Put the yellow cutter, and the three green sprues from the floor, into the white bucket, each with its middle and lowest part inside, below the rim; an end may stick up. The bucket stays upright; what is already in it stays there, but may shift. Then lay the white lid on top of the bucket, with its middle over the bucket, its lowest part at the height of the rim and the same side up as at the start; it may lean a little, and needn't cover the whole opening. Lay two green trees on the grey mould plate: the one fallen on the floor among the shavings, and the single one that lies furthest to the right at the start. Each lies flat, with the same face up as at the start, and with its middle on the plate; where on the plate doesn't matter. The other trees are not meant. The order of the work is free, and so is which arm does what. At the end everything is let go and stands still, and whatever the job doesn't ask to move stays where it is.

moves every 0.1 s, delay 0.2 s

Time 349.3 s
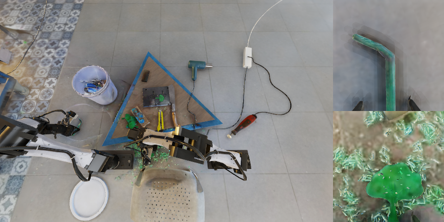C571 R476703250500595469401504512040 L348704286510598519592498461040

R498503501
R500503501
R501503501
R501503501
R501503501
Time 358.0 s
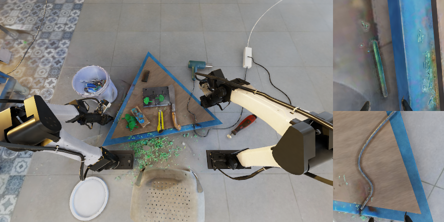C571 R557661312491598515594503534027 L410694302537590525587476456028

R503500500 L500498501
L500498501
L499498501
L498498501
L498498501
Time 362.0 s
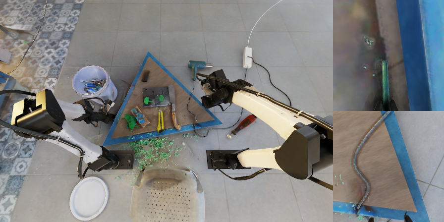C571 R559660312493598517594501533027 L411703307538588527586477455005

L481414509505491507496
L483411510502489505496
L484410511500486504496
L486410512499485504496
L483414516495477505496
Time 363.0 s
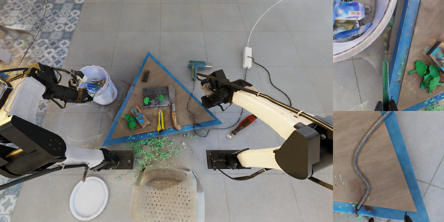C571 R559660312493598517594501533027 L402642320518596522598482498005

L469517551488439511496
L472529548491441512496
L477546534493450511496
L482558525495459510496
L484557520499470508496
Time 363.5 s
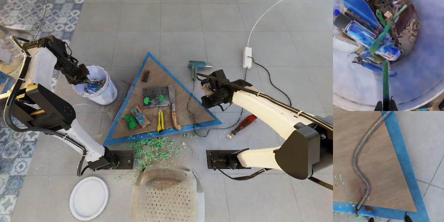C571 R559660312493598517594501533027 L395649342498599511582496557005

L486551519502477507496
L489537513503484506496
L492528507502489505496
L496516500500493503496
L497508495498496502496
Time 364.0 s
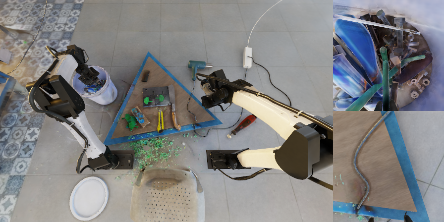C571 R559660312493598517594501533027 L390672354486598511559499581005

L498505493497497502496
L498504493498498502496
L498504494498498501496
L498504493497499501496
L498502495
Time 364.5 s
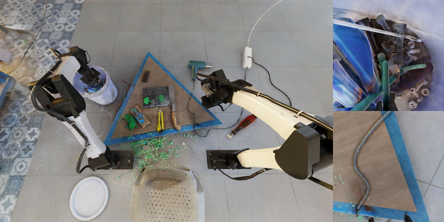C571 R559660312493598517594501533027 L390674354485598511557500582005

L498502496
L499502496
L500502497
L500502498
L500501498
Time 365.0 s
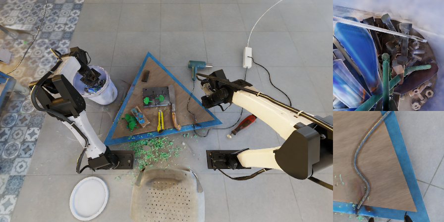C571 R559660312493598517594501533027 L389674354483598510556501583005

hold
hold
hold
hold
L500500500500500500540
L500500500501500500540
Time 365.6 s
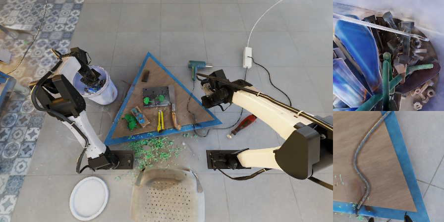C571 R559660312493598517594501533027 L389674353483598509556502583005

L500500500501500500540
L500499501501500500522
L500498501501500500513
L500498501
L500498501
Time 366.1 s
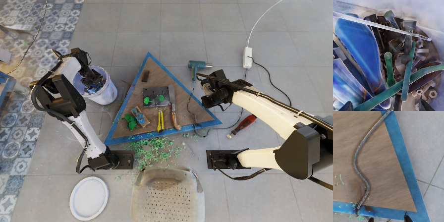C571 R559660312493598517594501533027 L389675353483598509556502583063

L500497501
L500497501
L499481505504500501500
L497465509506500502500
L499438509509501502500
L501411511512502504500
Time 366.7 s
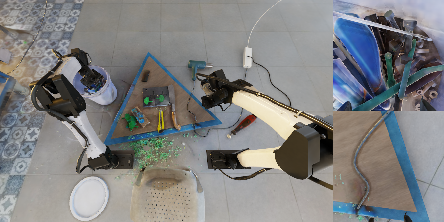C571 R559660312493598517594501533027 L389675353483598508556502583065

L517400501512506504500
L535402489510511503500
L556429475505516501500
L568459467501519500500
L572484462497520499500
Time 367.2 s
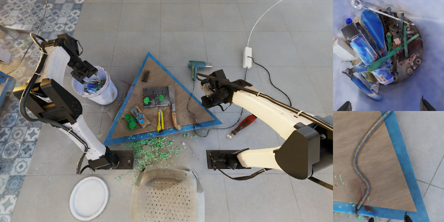C571 R559660312493598517594501533027 L396649348483598513560500580065

L571493462497520498500
L570496464499519498500
L569497465501519498500
L568504465502518499500
L566511464501517499500
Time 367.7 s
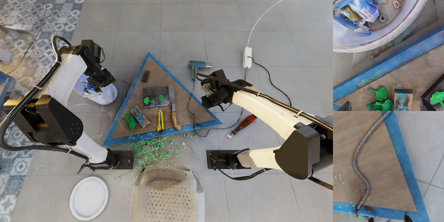C571 R559660312493598517594501533027 L425646330487599509579504561065

L563518464501516499500
L561523466502515499500
L560526467502514499500
L559527468503513499500
L558528469503513500500
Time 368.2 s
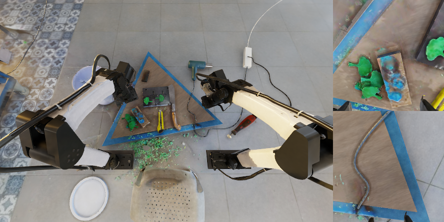C571 R559660312493598517594501533027 L452657313490599510593505537065

L558528470503513500500
L557529472504513500500
L556533472503512501500
L547529477503510501500
L541521485504508500500
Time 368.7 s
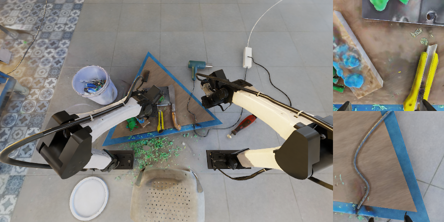C571 R559660312493598517594501533027 L481672297496599516599502511065

L523511494503504500500
L510504500
L504500504
L503499505
L503499505
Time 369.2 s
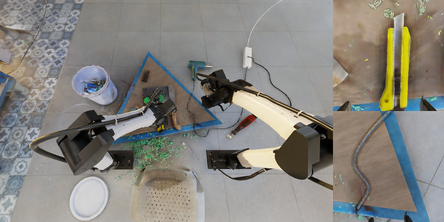C571 R559660312493598517594501533027 L490677292498598517600502504065

L503499505
L504499504
L505498504
L505497504
L505497504
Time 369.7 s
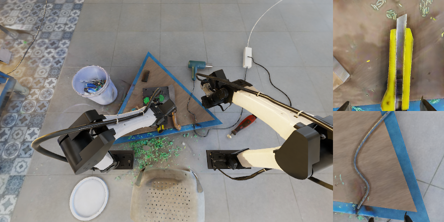C571 R559660312493598517594501533027 L489678292496598518600503504065

L503498502
L502499501
hold
hold
hold
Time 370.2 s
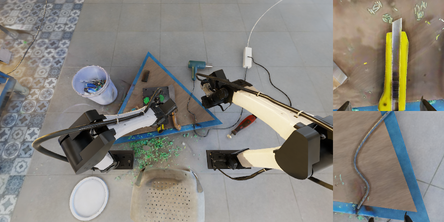C571 R559660312493598517594501533027 L491677293497598519600502504065

hold
L498512497499500502500
L497524495497499503500
L499533496497499503500
L500536498498499502500
L501529499500500500500
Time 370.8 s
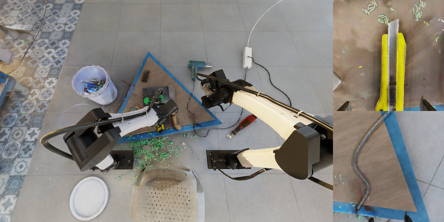C571 R559660312493598517594501533027 L492681294497598519600503504065

L499522498500500500500
L494513495
L491509493
L490507493498500502500
L490507493498500502500
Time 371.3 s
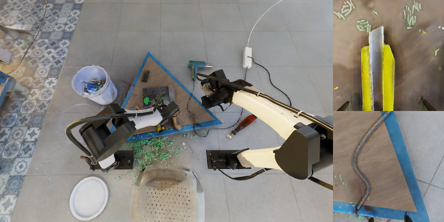C571 R559660312493598517594501533027 L495689296499598521600500504065

L490507492498500503500
L490507492498500503500
L492505495
L495503497
L497501498
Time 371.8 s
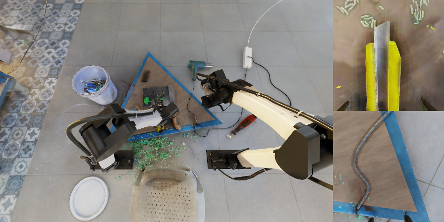C571 R559660312493598517594501533027 L494690295498598520600501504065

L498501499
hold
hold
hold
L500500500500500500460
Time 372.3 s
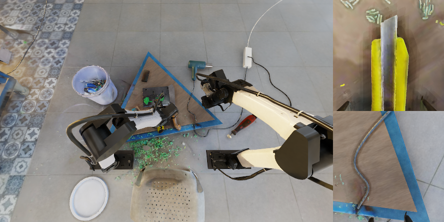C571 R559660312493598517594501533027 L493691294497598520600502504065

L500500500500500500460
L500500500500500500460
L501500500500500500463
L501500500500500500463
L501500500500500500463
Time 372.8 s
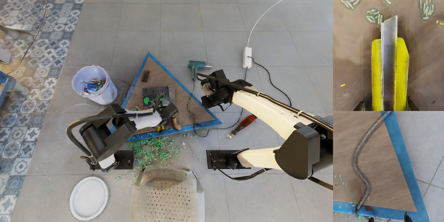C571 R559660312493598517594501533027 L493691294497598520600502504038

hold
L501499500
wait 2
L503488504501500498490
L505477507502500496490
L491462517502496495490
L477448528503492494490
L463440541505487492490
L453441546505485493490
L448444546504485494490
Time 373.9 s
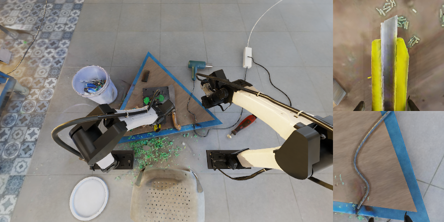C571 R559660312493598517594501533027 L483682298494598518599504513038

L446445546504486494490
L446445547504486494490
L444445547505486495490
L443445547506486495490
L442445545506486496490
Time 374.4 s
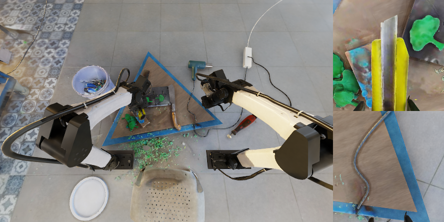C571 R559660312493598517594501533027 L460667312490599514593505537038

L440447545506486497490
L439451545505486497490
L437459542504485498490
L435461539504484499490
L433464537506484500490
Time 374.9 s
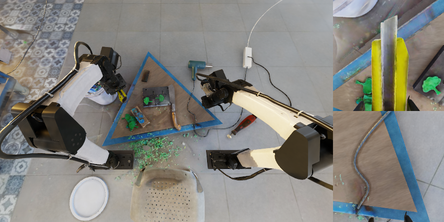C571 R559660312493598517594501533027 L434648330487598513581503559038

L431468536507483501490
L429480533509483501490
L429490530510482502490
L437511526508484502490
L445527526508486502490
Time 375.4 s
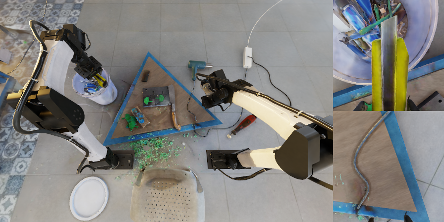C571 R559660312493598517594501533027 L407639344483598514564500577038

L463537519504490500490
L476539511500493499490
L486542503496496498490
L490545500495497497490
L491546498495497497490
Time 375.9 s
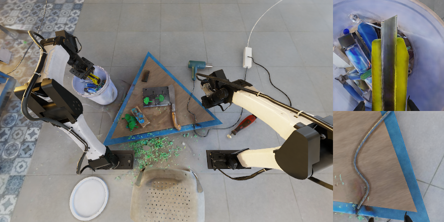C571 R559660312493598517594501533027 L391654354480597516552497585038

L492544497495497497490
L492534498496497498490
L492525499498497498490
L492512500
L492503500
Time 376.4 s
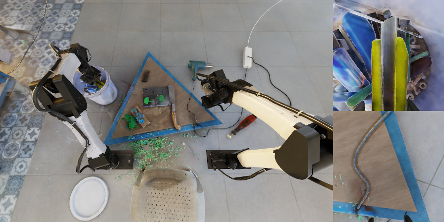C571 R559660312493598517594501533027 L391670354482598508551503586038

L492500499
L492500499
L492500499
L492500499
L494500499
L497500499
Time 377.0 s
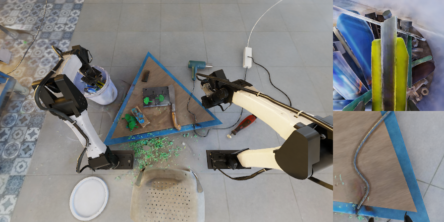C571 R559660312493598517594501533027 L390672354482598508550503586038

L499500499
hold
hold
hold
L499499499499500500518
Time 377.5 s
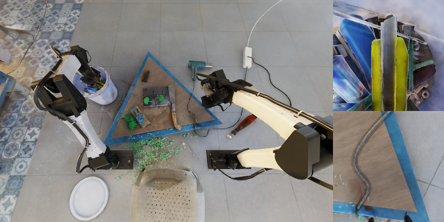C571 R559660312493598517594501533027 L389672354482598508550502587038

L499499499499500500518
L499499499500500500515
L501499501
L504499501
L504498502
L499481499502500500500
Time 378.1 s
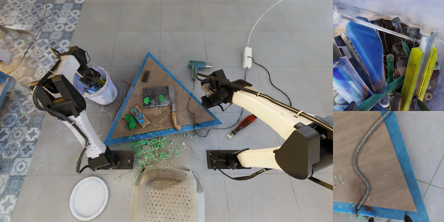C571 R559660312493598517594501533027 L388673353483598508549502587055

L494465495504499501500
L487440487507498501500
L479415482510496501500
L473403471510494501500
L472404466509494501500
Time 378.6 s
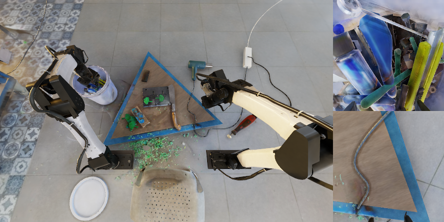C571 R559660312493598517594501533027 L387667349484599505547503588055

L474422450506493499500
L475438435503492498500
L473460426503490497500
L471479424504489497500
L473491423504488497500
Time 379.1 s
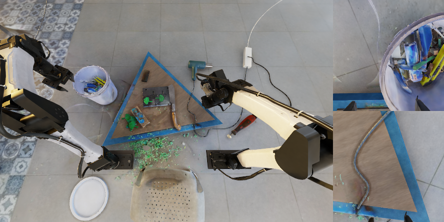C571 R559660312493598517594501533027 L374637323487599505531500595055

L474493426505488498500
L478491425505487499500
L480490425505486500500
L492498422504485498500
L502508421503484496500
